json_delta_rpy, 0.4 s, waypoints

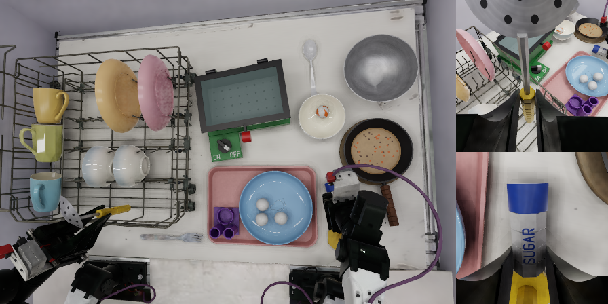R 203 -337 28, 42 11 -90, 21 -98 -2, 34. L 215 157 331, 70 -70 -13, -71 -71 -1, 16. Camera 288 -206 876, 8 19 -98, 0 -98 -19

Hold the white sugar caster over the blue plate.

{"right": {"position": {"x": 8.7, "y": -1.6, "z": 61.1}, "rotation": {"roll": -0.6, "pitch": -2.6, "yaw": 0.5}, "grip": 0.00}, "left": {"position": {"x": 0.0, "y": -0.1, "z": 0.2}, "grip": 0.00}}
